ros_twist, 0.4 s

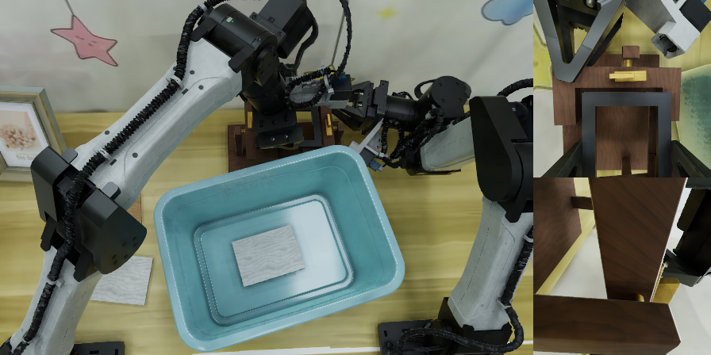R 409 -154 103, 25 97 1, -10 1 100, 20. L 358 -79 126, -1 -38 -93, -100 0 0, 79. Camera 59 -5 726, 32 -5 -95, -6 -100 3

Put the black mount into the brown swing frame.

right_twist: {linear: {x: -0.001, y: 0.000, z: 0.000}, angular: {x: 0.00, y: 0.00, z: 0.00}}
right_gripper: {position: 0.010}
left_twist: {linear: {x: 0.021, y: -0.020, z: 0.007}, angular: {x: -0.07, y: -0.11, z: 0.01}}
left_gripper: {position: 0.060}
